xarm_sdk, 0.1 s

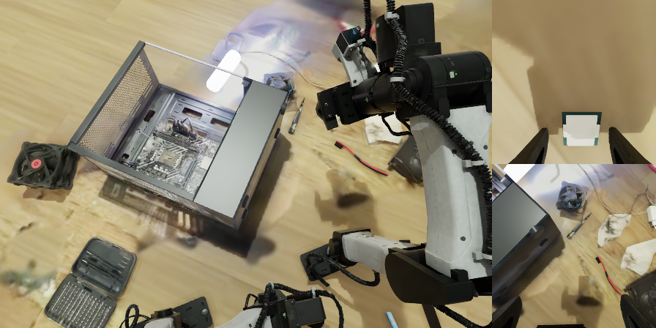R 272 -276 320, 47 -1 -89, -1 -100 1, 94. L -53 -3 19, -7 -1 -100, -40 92 2, 58. Camera 57 10 803, 32 -12 -94, -36 -93 0
right.set_servo_cartesian([272.3, -276.4, 319.6, 179.4, -27.7, -0.1])
right.set_gripper_position(850)
left.set_servo_cartesian([-52.8, -2.6, 19.0, 178.7, -3.8, -156.2])
left.set_gripper_position(527)

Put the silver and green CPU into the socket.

left.set_servo_cartesian([-53.7, -1.2, 9.3, 178.9, -4.1, -156.6])
left.set_gripper_position(522)
